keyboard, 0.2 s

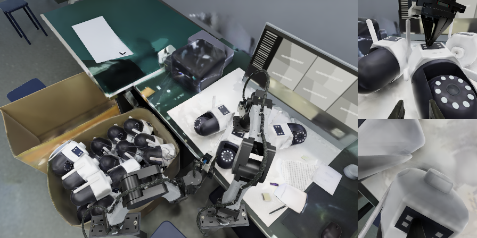R 266 838 487, -15 98 15, 99 15 -3, 0. L 142 860 373, 59 4 81, 81 1 -59, 29. Camera 981, -1 83 55, 100 1 0

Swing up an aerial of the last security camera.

L> w5 i1 q2
